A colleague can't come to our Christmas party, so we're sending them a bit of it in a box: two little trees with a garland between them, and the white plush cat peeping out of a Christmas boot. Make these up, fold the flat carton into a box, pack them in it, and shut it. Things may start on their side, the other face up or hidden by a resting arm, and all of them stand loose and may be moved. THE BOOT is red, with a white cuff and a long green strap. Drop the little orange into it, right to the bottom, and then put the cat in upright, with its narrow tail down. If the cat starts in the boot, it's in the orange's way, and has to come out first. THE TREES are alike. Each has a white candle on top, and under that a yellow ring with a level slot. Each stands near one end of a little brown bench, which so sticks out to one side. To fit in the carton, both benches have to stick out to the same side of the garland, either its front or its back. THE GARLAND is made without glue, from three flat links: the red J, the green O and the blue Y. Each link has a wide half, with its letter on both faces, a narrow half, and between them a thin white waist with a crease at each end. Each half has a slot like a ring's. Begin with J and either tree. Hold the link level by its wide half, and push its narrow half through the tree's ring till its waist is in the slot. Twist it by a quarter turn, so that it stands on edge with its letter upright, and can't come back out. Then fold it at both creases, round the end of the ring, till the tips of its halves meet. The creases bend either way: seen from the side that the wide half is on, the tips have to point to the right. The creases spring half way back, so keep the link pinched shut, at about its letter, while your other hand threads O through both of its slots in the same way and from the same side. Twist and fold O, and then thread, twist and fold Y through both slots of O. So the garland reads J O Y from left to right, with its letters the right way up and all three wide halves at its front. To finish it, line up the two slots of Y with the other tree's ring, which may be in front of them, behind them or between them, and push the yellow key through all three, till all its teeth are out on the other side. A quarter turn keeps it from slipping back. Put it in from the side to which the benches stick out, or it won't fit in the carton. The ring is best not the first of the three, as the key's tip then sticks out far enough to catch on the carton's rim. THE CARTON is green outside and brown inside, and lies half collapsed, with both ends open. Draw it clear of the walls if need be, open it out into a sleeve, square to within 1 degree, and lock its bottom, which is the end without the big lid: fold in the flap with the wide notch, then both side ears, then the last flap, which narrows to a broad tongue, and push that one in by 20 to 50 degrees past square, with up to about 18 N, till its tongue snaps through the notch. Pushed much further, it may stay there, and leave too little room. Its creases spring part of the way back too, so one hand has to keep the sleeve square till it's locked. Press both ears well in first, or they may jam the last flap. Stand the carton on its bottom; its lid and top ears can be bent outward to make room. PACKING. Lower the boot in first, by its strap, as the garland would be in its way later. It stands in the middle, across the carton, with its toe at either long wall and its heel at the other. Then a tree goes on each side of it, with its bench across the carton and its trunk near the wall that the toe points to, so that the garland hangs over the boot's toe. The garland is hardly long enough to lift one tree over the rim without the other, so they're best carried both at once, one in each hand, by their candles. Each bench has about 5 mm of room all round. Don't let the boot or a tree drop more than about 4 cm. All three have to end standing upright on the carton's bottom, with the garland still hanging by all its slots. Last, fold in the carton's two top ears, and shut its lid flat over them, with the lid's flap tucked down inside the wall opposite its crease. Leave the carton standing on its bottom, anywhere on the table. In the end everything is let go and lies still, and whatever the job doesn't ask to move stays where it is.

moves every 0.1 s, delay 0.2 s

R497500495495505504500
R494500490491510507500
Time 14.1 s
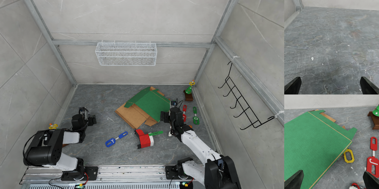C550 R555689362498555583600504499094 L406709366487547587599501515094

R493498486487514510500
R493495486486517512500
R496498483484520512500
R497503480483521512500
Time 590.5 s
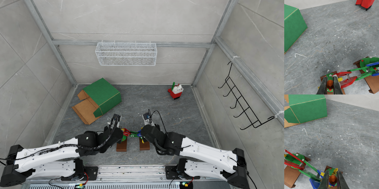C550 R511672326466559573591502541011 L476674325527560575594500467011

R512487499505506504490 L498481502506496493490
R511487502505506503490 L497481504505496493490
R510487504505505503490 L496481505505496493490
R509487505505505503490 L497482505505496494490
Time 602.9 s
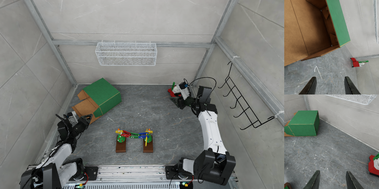C550 R554651366435541564571502571040 L420692354535530589547413510046

R497488499504498501500 L479468531515497489500
R497488499504498501500 L480467531515497490500
R498489500504498500500 L482468531515497490500
R498489500504498500500 L483470530514497490500
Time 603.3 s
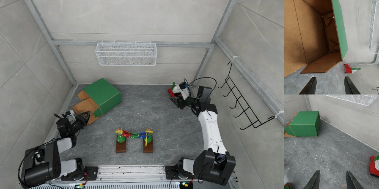C550 R553651366434540564570502571040 L413692363534521592532406510046

R498489500504498500500 L482473530513496490500
R498489500504498500500 L484476532513495489500
R498489500504498500500 L486479533512494488500
R498489500503498500500 L489480528511495490500
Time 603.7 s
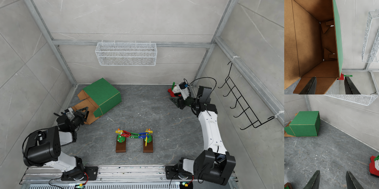C550 R553651366434540564570502571040 L409692370532515593520402509046

R498490500503498500500 L494480524511495492500
R498493499 L499479521511496494500
R499498499 L502483520510497495500
L501484518509497496500
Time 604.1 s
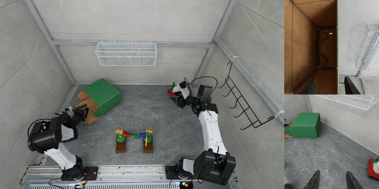C550 R553648366434538564569500572040 L407693377528510595508401508046

L499484515509497497500
L499484514509497498500
L500485513508497498500
L501486513508498498500
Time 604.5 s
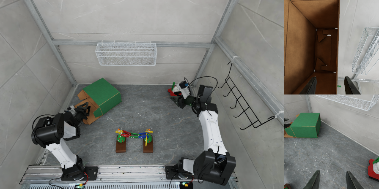C550 R553648366433538564569500572040 L407694381526507596502400507046

L501486512508498499500
L499486509508499500500
L499485507507499501500
L499484505507499502500
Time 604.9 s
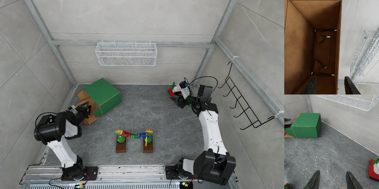C550 R553648366433538564569500573040 L408695383525506597499400506046

L499484505507500502500
L500484505507500502500
L500484505507500502500
L500484505507500502500
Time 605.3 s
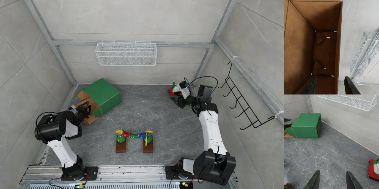C550 R553648366433538564569500573040 L408695383524505597498400506046

L500484505507500502500
L500484505507500502500
L500484505507500502500
L500487504506500502500
L500492502504500502500
L500496500
hold
